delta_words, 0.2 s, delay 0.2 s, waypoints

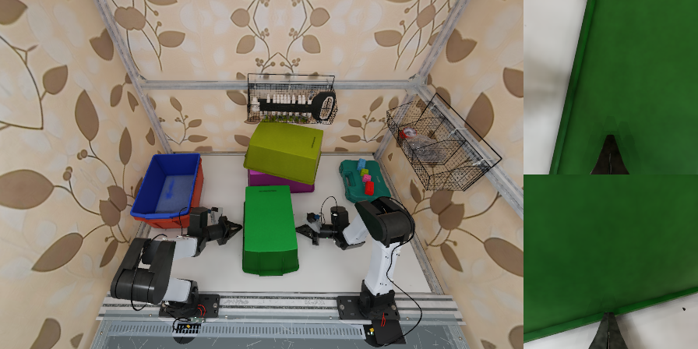R 144 871 427, -93 31 20, 22 2 98, 0. L -98 818 414, 80 44 42, 37 -90 24, 0. Camera 888, -1 76 65, 100 1 0

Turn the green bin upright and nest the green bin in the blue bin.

R left 18 up 1 away 1 tipnear 1 cw 1 L right 11 up 2 away 8 tipaway 1 ccw 1 tipleft 1
